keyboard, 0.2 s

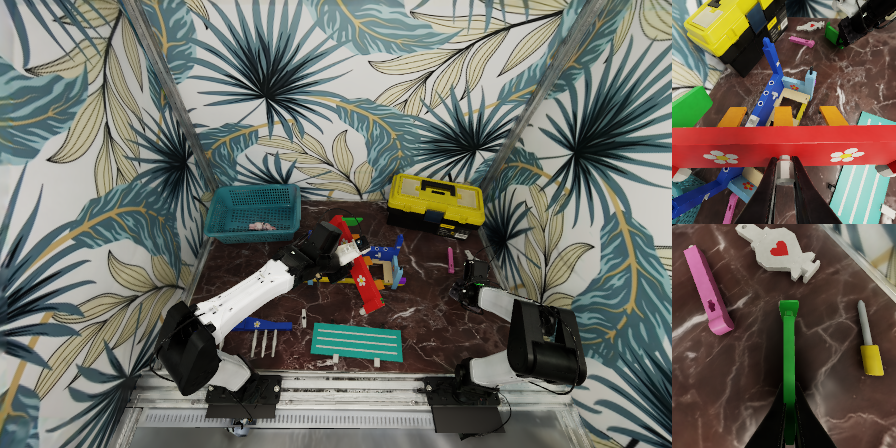R 466 876 399, 30 87 39, 79 1 -62, 8. L 54 682 410, 58 70 42, 39 21 -90, 17. Camera 893, 2 78 63, 100 -2 0

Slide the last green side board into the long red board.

R> r17 s2 x8 L> x17
